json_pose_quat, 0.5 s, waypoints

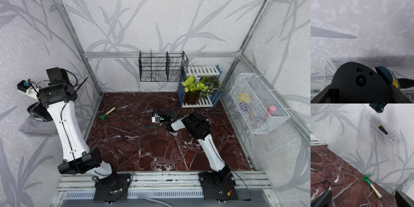R 331 134 156, -18 97 15, 79 5 61, 91. L 205 540 450, 5 88 -47, 100 -7 -3, 80. Camera -140 54 874, 65 0 -76, -1 -100 -1
{"right": {"position": [0.331, 0.134, 0.156], "rotation": [0.393, -0.233, -0.609, -0.648], "gripper": 0.091}, "left": {"position": [0.205, 0.540, 0.450], "rotation": [0.360, -0.631, -0.580, -0.369], "gripper": 0.080}}

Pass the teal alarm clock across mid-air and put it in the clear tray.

{"right": {"position": [0.331, 0.133, 0.156], "rotation": [0.393, -0.232, -0.609, -0.649], "gripper": 0.092}, "left": {"position": [0.201, 0.552, 0.423], "rotation": [0.366, -0.618, -0.595, -0.362], "gripper": 0.038}}
